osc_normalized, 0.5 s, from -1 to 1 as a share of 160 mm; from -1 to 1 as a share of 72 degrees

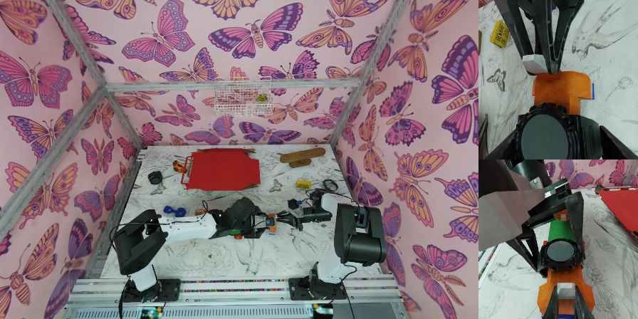R 230 -175 124, 5 95 -31, 100 -6 0, 15. L 224 -108 97, 27 -67 -69, -93 0 -37, 73. Camera -107 -27 906, 63 0 -77, -1 -100 -1

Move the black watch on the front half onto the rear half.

[0.000, 0.000, 0.000, 0.000, 0.000, 0.000, 0.69, -0.004, -0.034, -0.025, 0.000, 0.000, 0.000, 0.29]
